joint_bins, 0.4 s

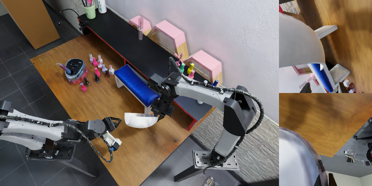R joints 51 103 80 -68 -22 75, 153 -107 222, -31 22 -93, -41 -91 -8, 10. L joints -80 76 25 12 -28 90, 136 88 201, 59 -60 -55, -11 61 -79, 38. Camera -174 -31 965, 54 2 -84, 5 -100 1

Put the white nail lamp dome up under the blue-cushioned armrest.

128 128 128 128 128 128 0 145 164 134 166 144 142 105
